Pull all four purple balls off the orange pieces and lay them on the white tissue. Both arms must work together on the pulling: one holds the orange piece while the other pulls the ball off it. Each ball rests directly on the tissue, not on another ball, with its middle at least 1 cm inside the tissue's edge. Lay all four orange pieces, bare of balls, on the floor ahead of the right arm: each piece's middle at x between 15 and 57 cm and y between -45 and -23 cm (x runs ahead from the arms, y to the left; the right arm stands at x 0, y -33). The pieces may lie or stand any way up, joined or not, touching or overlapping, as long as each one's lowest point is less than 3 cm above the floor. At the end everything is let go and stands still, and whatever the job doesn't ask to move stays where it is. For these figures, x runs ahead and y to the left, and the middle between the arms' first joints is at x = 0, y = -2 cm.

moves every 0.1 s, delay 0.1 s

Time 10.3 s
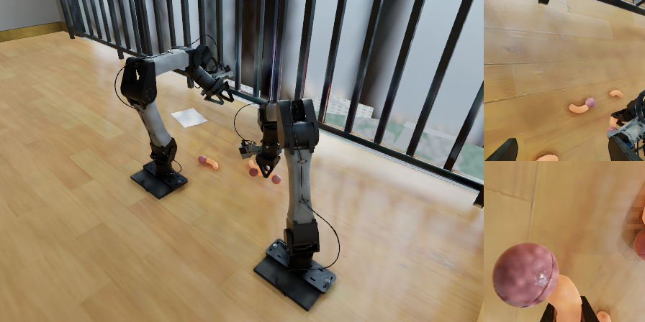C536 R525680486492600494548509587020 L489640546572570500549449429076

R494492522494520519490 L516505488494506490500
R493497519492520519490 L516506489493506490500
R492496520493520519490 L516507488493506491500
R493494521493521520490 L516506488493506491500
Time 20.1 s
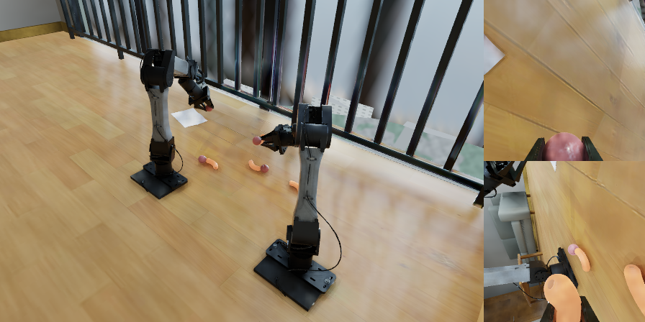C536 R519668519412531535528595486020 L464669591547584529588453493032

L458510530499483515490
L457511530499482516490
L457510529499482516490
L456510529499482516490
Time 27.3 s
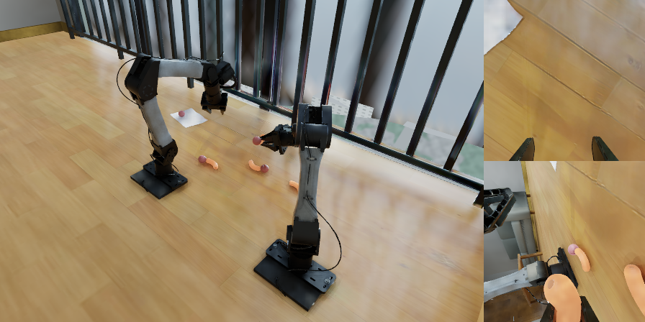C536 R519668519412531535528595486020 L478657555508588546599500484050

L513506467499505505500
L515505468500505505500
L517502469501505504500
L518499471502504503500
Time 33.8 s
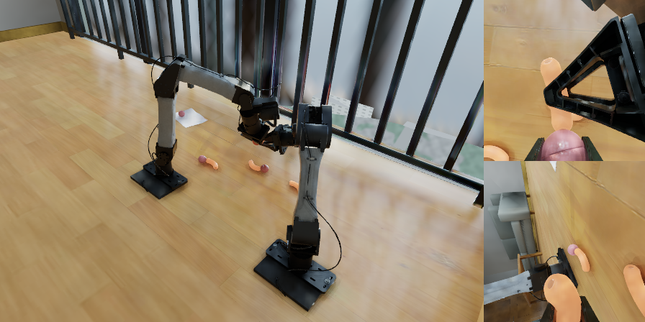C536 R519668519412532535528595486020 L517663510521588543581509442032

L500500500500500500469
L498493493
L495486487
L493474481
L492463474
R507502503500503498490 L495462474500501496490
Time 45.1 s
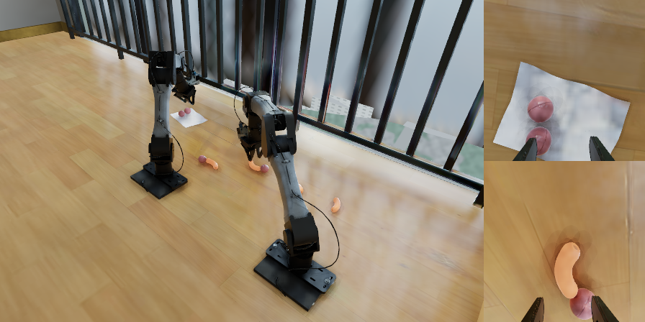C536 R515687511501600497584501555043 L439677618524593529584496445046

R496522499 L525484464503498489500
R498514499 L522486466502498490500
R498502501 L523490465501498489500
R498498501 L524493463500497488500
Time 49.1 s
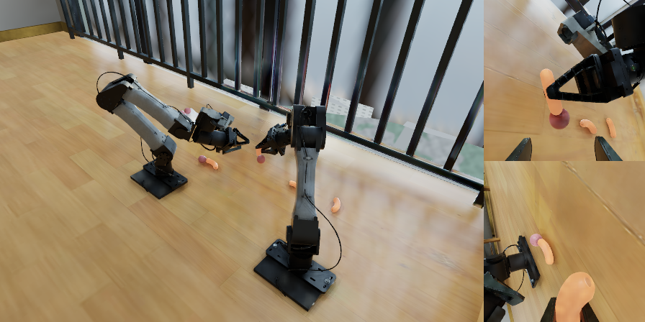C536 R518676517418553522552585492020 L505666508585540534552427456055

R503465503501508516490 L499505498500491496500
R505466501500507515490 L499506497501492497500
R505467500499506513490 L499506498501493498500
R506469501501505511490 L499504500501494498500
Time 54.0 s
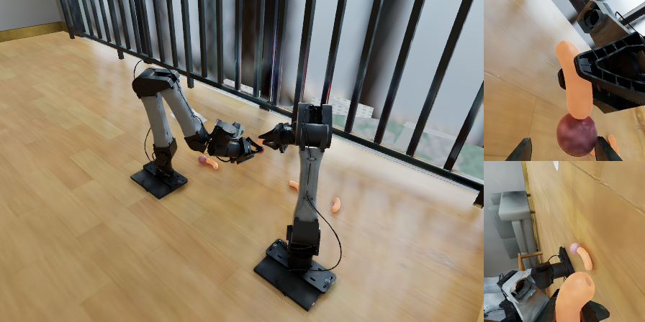C536 R519666519412531535528595486020 L518673507584536541551423461055

L511491505
L509490504
L509489504
L509489504
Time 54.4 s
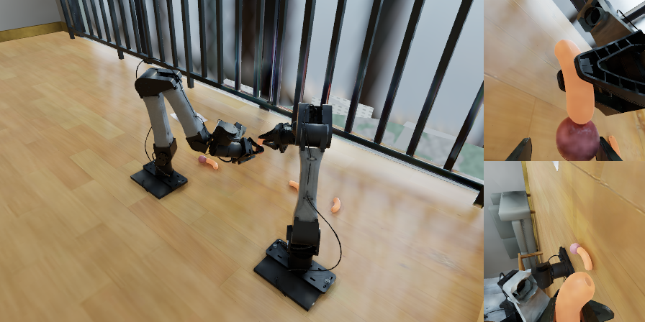C536 R519666519412531535528595486020 L519673507584536540551424461055

L509489504
L506492503
L503497502
L501499501
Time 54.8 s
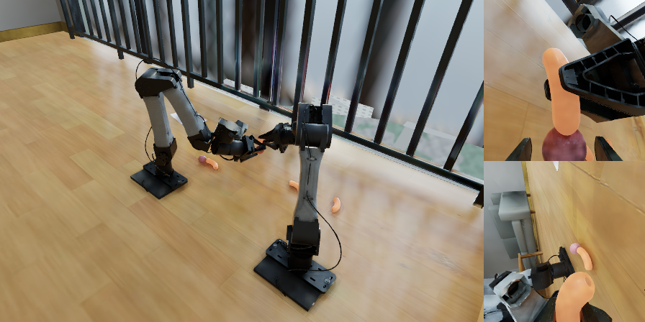C536 R519666519412531535528595486020 L521671508585534541550423460055

hold
hold
hold
L500500500499500500460
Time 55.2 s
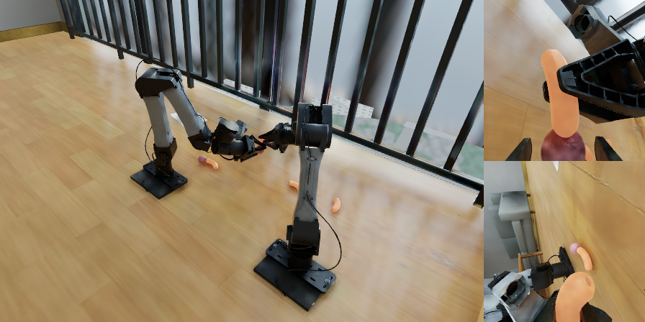C536 R519666519412531535528595486020 L521670508585534541550423460055

L500500500499500500460
L500499500499500500467
L500499500499500500469
L500499500499500500469
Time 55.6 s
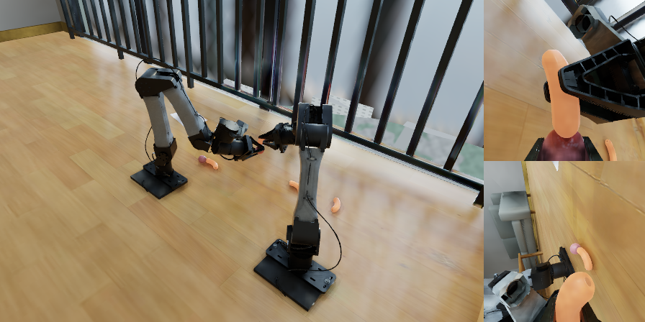C536 R519666519412531535528595486020 L521671508585534541550423460032

L500499500499500500469
L501504492
L502510484
L492511474
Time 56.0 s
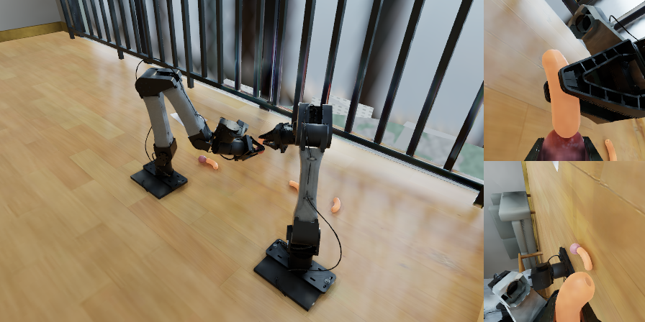C536 R520666519412532535528595486020 L521671508584534542550423461032

L482511464
L483510468
R505502498499500497490 L472506498500499503490
R510503494498500496490 L464503521501497506490
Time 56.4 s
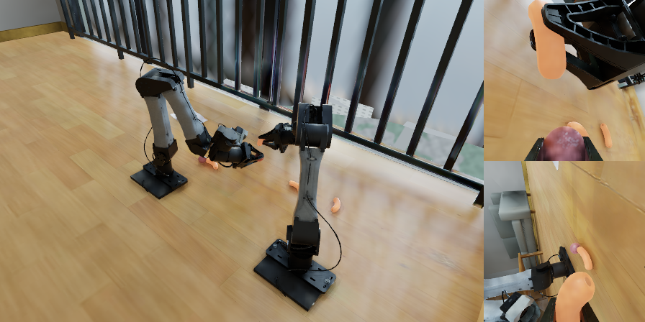C536 R519666519412532534528595484020 L518672498585535538550423459032

R512502494500500495490 L464501523501498506490
R523503490500500491490 L471502527501500506490
R531504485499499487490 L474508530501503509490
R538503484501499483490 L473512533502504511490
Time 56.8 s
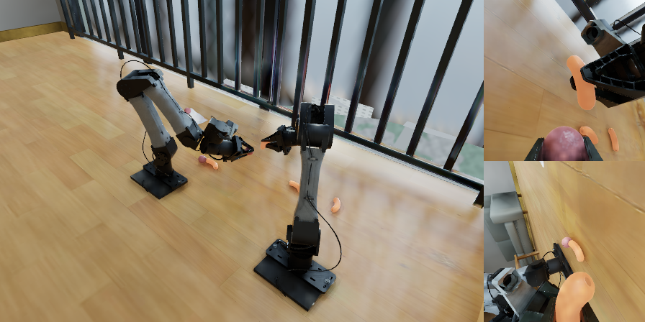C536 R525668513414541530534590474020 L509670509581540542556426462032

R541504484504498481490 L475512529502506512490
R541505483503497480490 L477513526502508512490
R540504481502496480490 L478513526502509512490
R541502482502496479490 L478513525501510512490
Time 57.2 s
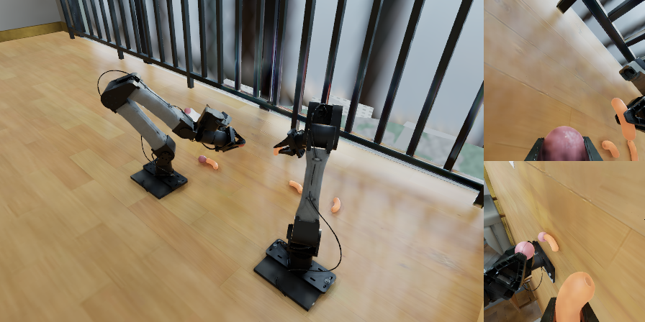C536 R537671507422557527549582469020 L501671523576548543564432463032

R541503480501496479490 L479513523501511512490
R541502479500497479490 L483508523501512511490
R541501479500497480490 L487502523502512509490
R542501478499497480490 L489497525503512508490
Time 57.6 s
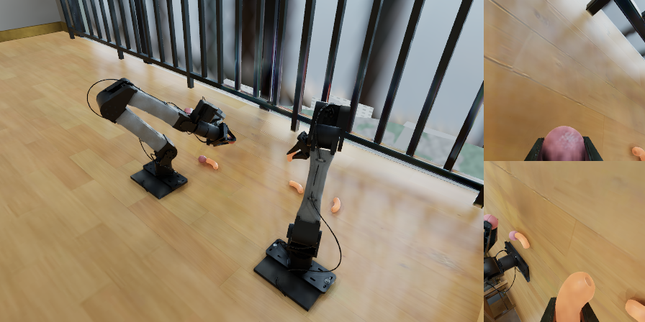C536 R550674500434571523564570468020 L491675535569559542572441464032

R542501477497497480490 L488499526502512508490
R542502476496497480490 L487500527502511509490
R542502477496498480490 L488500527503512508490
R542502476496498480490 L488499528503511508490
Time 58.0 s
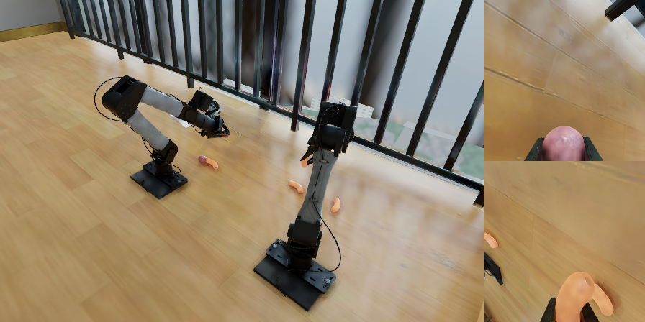C536 R563676493448584518576555465020 L485675547564566539576448462032

R542501474495498480490 L487500529503511508490
R541502472493498481490 L486500530503510508490
R540504470492498481490 L486500531504510509490
R540506469492498481490 L485501532504510509490
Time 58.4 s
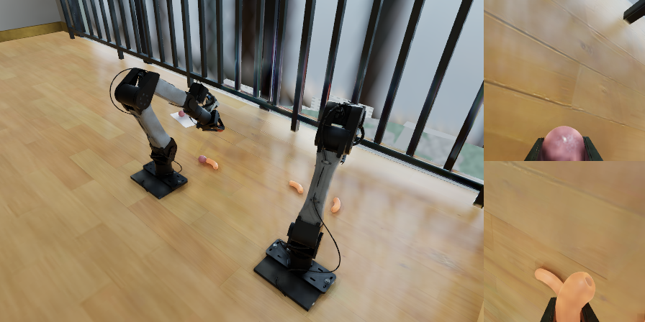C536 R576677487465593513585537463020 L478676558559572536580455460032

R540506468492498481490 L485501534504509509490
R539508466491499482490 L484502534503508509490
R540511466490499482490 L483502534503508509490
R538512466490499482490 L483502534503508509490
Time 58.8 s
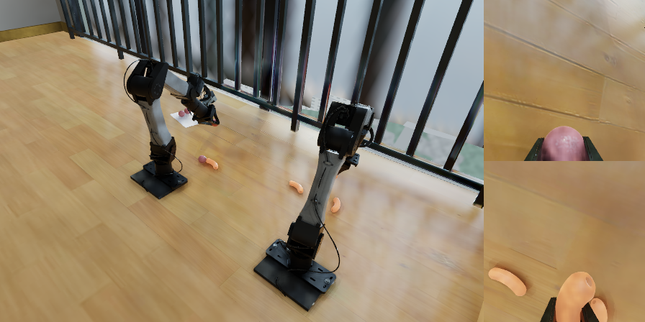C536 R589679480483598507591518462020 L472676570553578534582463457032

R530521471491499485490 L483503535503508509490
R523529475492499488490 L482503536503507510490
R516534477493499492490 L482504535502507510490
R508533479493499496490 L481505535502506510490
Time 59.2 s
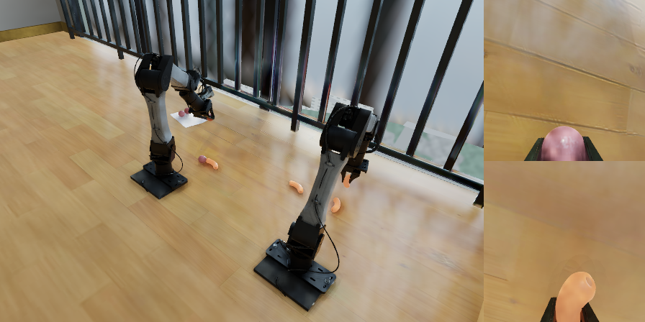C536 R598687476498600504592504462020 L466675583547582533583471453032

R502532481493500499490 L480506536502505511490
R497525485494500501490 L478507536502505511490
R495521485494500502490 L478507537502505512490
R495518486494500502490 L477507537501505512490
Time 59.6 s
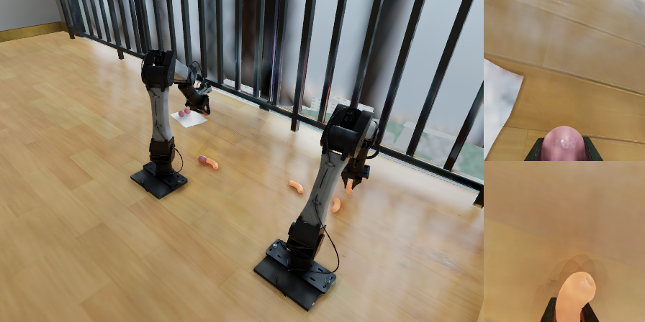C536 R600690474501600504593500462020 L459676595540586532584479450032

R495516487494500503490 L478508537501505512490
R495515487494500503519 L477509538501504512490
R495515487494500503519 L476510537501504512490
R495514488495500502515 L477511535501504512490
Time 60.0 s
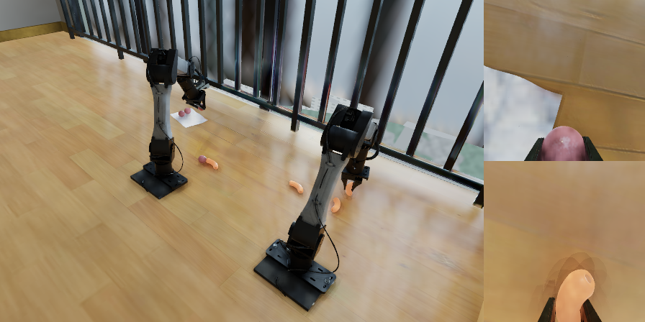C536 R599692473500600502593500462038 L453676608532589532584488448032

R497497492496500502500 L478519532500504511490
R499479496 L479527531500504511490
R502473502 L483528523499503509490
R502463512505499497500 L489533511498502507490
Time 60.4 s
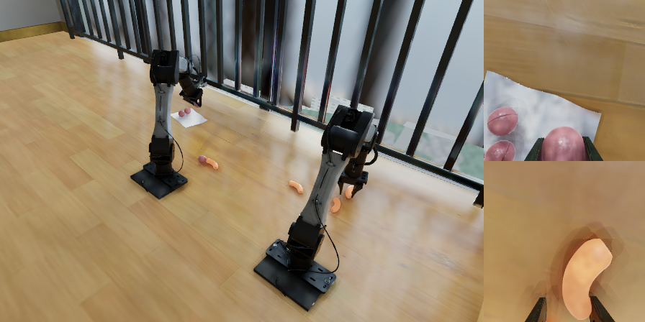C536 R597692469496600494593502462038 L447681619525591533584497446032

R496456514506497496500 L494536503499502504490
R484458519508494496500 L497534501499502503490
R474461525510491495500 L498537494496501502490
R463469528510489496500 L498533491495501502490
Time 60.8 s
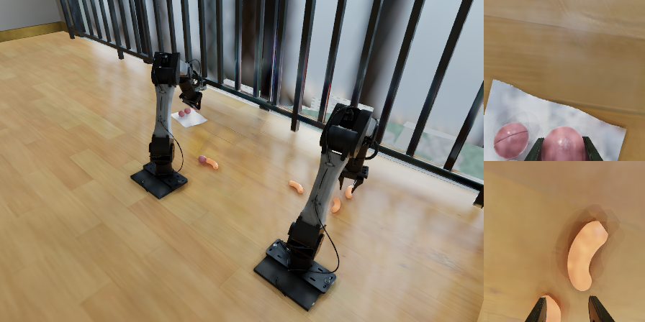C536 R594685471497600495594501466038 L446686622523591535583500445032

R457477525508489498500 L498527491495501502490
R456484518506490500500 L498520492496501501490
R456486517507491500500 L498518493497501501490
R455486518508491500500 L498518493497501501490
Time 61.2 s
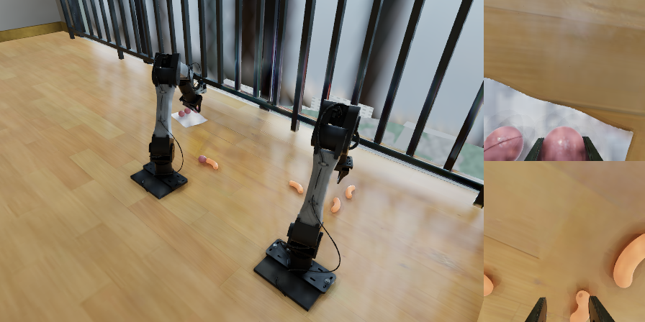C536 R581683476499600497598501480038 L446688622523591534583500445032

R455484519508491501500 L498519492496501501490
R454484520508491502500 L499516493496500501490
R453485520508491502500 L499510496
R452485519508491502500 L499504498
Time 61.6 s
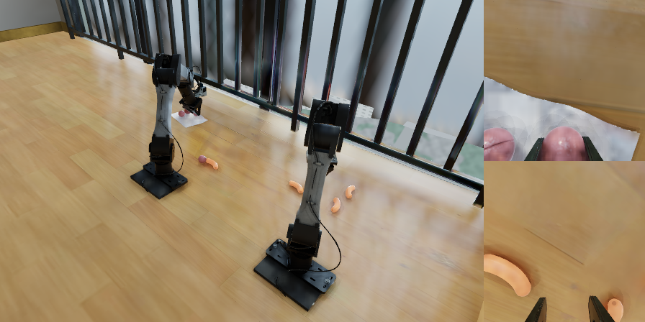C536 R568683481499600500600501492038 L445692620522592531583499444032

R451484518508491502500 L500501500500500501515
R452484518508491503500 L500501500500500500515
R453484518508491503500 L500501499500500500513
R452484519508491503500 L500490500
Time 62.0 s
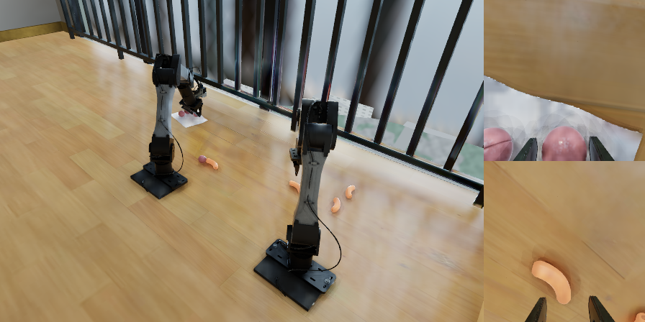C536 R554683485499600502600501504038 L445692620522592531583499444046

R451483521509491503500 L500480500
R451483523509491504500 L501470501
R452483525509491504500 L505456502504500500500
R451485525508491504500 L510445501506500500500
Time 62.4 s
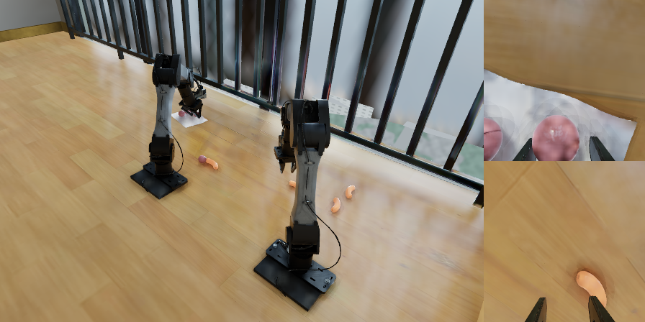C536 R541681489498600507599501516038 L445692617521594525583496445046

R451489524507491504500 L513437498507500500500
R450491522506490504500 L514439502509500499500
R449491522506490504500 L516447503510500498500
R449490522506490504500 L516458500507500498500
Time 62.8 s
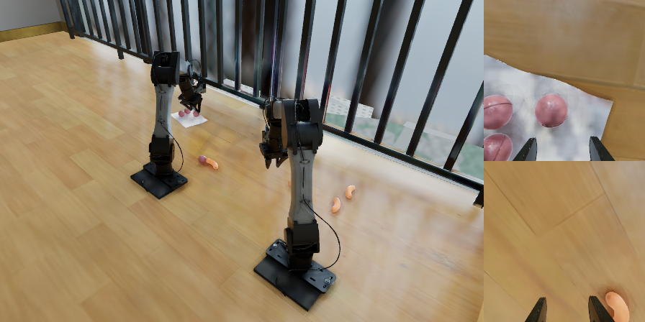C536 R528680495496599510596501528038 L446682615521594527583498444046

R449490521506490504500 L513468499505499499500
R449490520505490504500 L510473500505499499500
R450490519505490504500 L509475502505499499500
R449490518504490504505 L508475502505500499500
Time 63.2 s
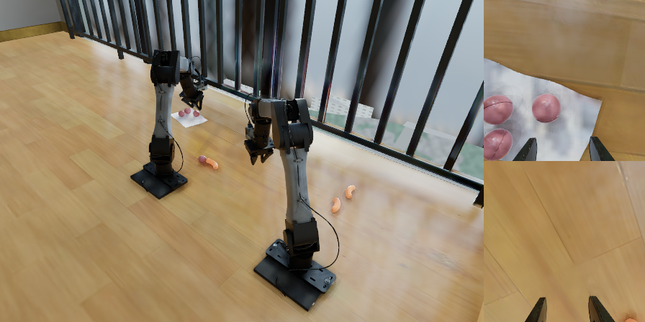C536 R514680501494599513592500539038 L447680614520594528583498444046

R449490517504489504505 L508475501505500498500
R449490516504489504500 L508475502505500498500
R448491515504488504500 L507479501504500499500
R448491515504488504500 L505487501
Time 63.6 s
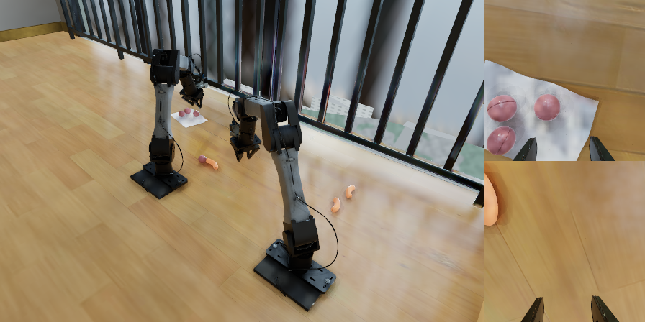C536 R501679506492599515587500549043 L448675614521593531583500444046

R450491514504488504500 L503494502
R462491510504491504500 L501497502
R466491508503492504500 L500498502
R469490507503493504500
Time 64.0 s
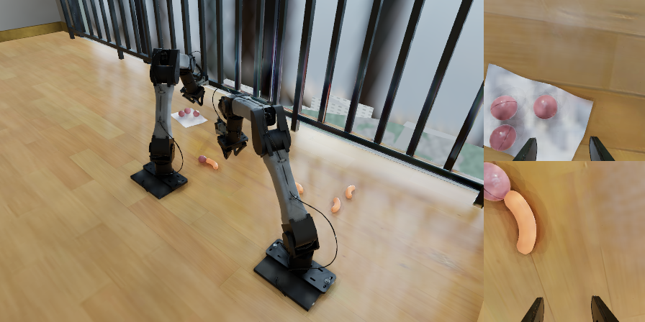C536 R490679510491598516583499556043 L449674614521593531583500445046

R469491507503493504500
R470493504502493504500
R473493503502494504500
R476493503502495504500
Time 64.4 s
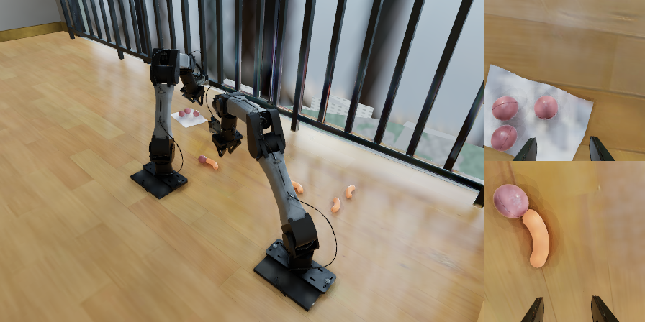C536 R485679512489598517580498560043 L449674614521592532583500445046

R477492502502495504500
R477492502502495504500
R477492501502495504500
R478493500501495504500
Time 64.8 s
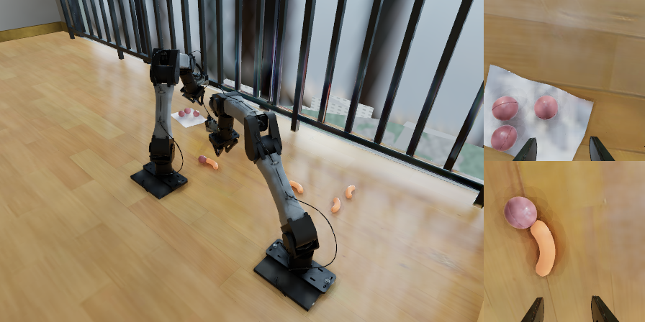C536 R482679514489598518578498562043 L449674614521592532583500445046

R481493499501496504500
R483493499501497504500
R485492498501497504500
R485493498501497503500
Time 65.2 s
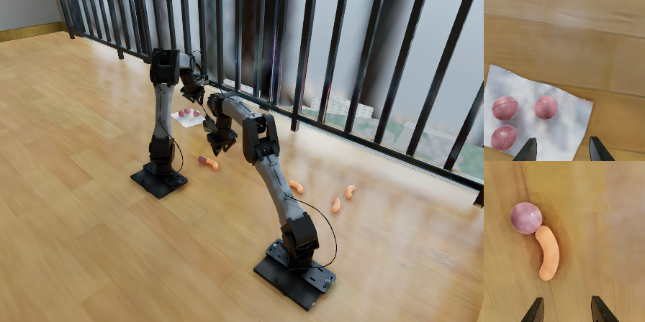C536 R481679514488598518577498563043 L449674614521592532583500445046

R485493497501497503500
R485494497501497504500
R488494497501498503500
R493495499
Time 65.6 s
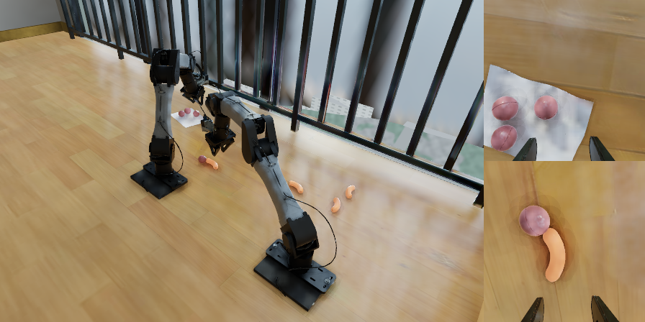C536 R478679513486598517576499565043 L449674614521592532583500445046

R497495501
R499495502
R500495502
R500496502
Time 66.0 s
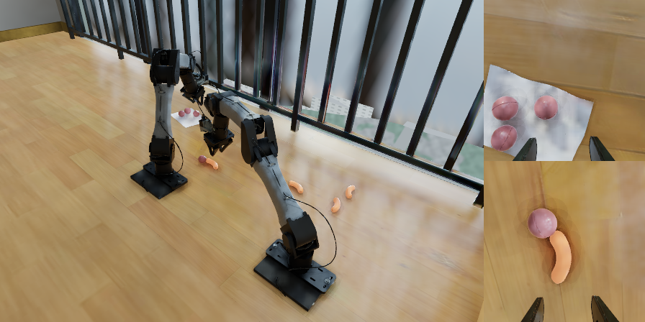C536 R477678513485597517576500565043 L449674614521592532583500445046

R500497501
R500497501
R500497501
R501497500
R501497500
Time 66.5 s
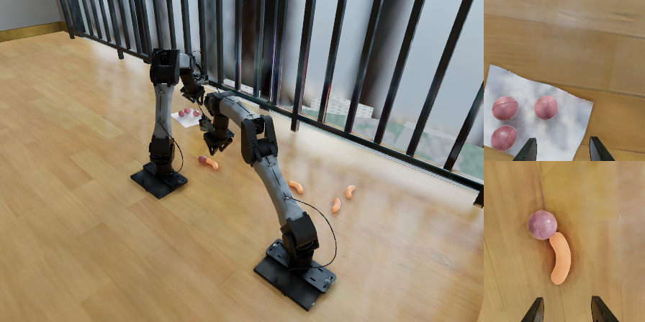C536 R477678513485597518576499565043 L449674614521592532583500445046

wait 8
R497506501 L506499493497499498500
R493512503500501501500 L511498486495499496500
R491527505499501500500 L518496480493498493500
R491543504496500499500 L523493476493498492500
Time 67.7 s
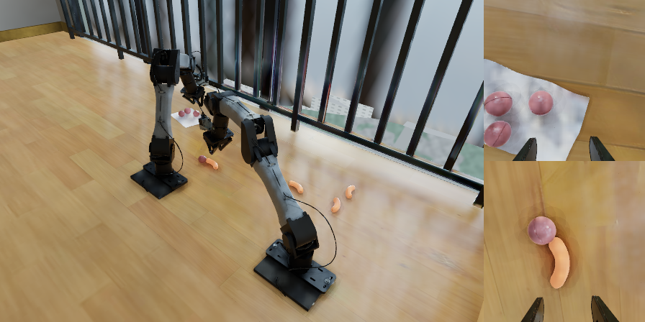C536 R476677515483596521576499565043 L450674611523594527584495446046

R493550501494500497500 L521491477494498492500
R494554501494500497500 L520491476494498492500
R494546502496500498500 L519495474492498492500
R496532501497501499500 L520497471491498492500
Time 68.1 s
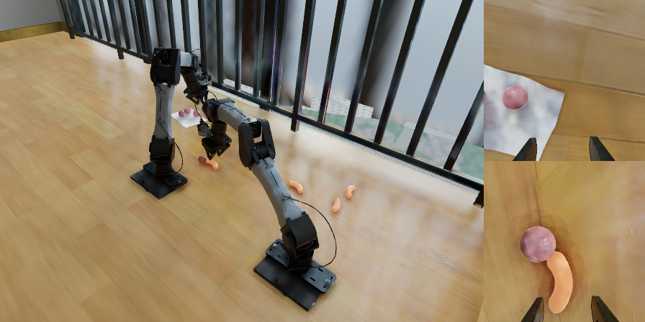C536 R474686517484597520576499565043 L456671605528593522584487448046

R499529496495501498500 L521498471491498492500
R500529495495501498500 L521496471491498492500
R500529495495500498500 L521495471491498492500
R500529494494500497500 L521496471491498492500
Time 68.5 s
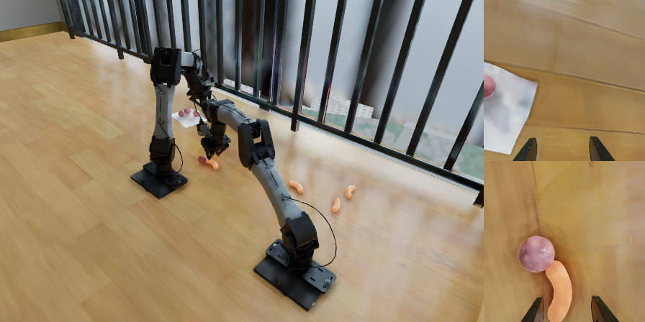C536 R473687518483596521576499565043 L462671598534593514584477451046

R500526494494500497500 L520496471491497492500
R499522495496500498500 L520496470491497492500
R498510499 L520496470490497492500
L520496470490498492500
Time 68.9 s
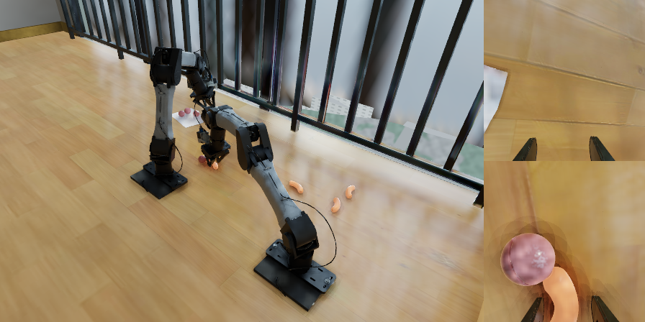C536 R473694516486598517576500565043 L467669591539592507583468455046

R500498500 L520496470490498492500
R501498500500500500460 L520496470490498492505
R500498500500500500460 L520496470490498492505
R500498500500500500481 L520496470490498492500
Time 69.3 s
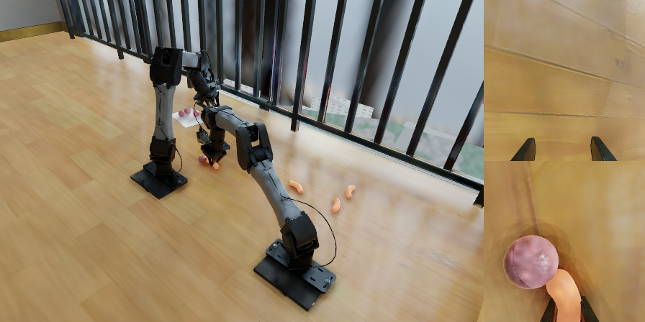C536 R473694516486598516576500565020 L473668584545589501582459460050

R500498500500500500481 L519496469490497492500
R503483498501500501481 L519496469490497492500
R505469496 L520496469489497492500
R508457494502501502490 L519496471490498492500
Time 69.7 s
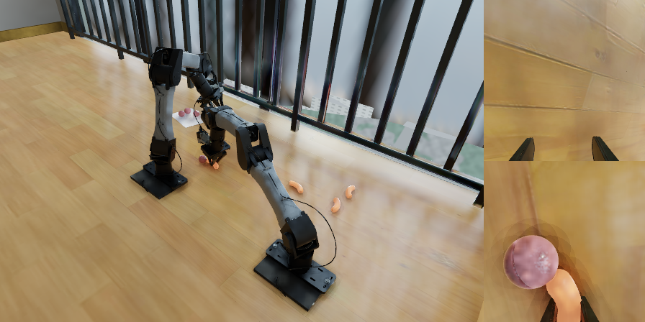C536 R474694515487598514576501565020 L479666576551586494580450465050

R515449498502506505490 L519496471490498492500
R522445501501512508490 L519496471490498492500
R529456502498517511490 L519495471490497492500
R538469505496522512490 L519495472490497492500
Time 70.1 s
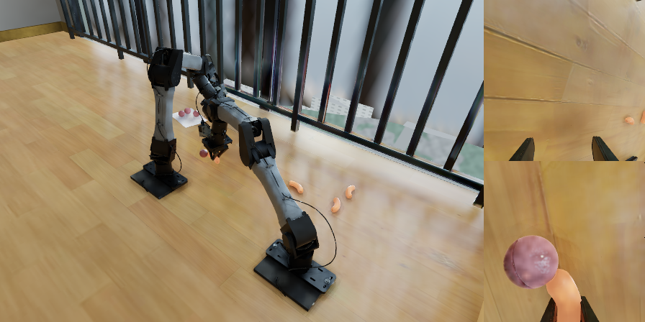C536 R477682513483598514580505559020 L484665569556582487577443472050

R540478506494524512490 L519495472490497492500
R537480505493524513490 L520496473490498491500
R534478505494523514490 L519496472490498491500
R533475504495523514490 L519496472490498492500
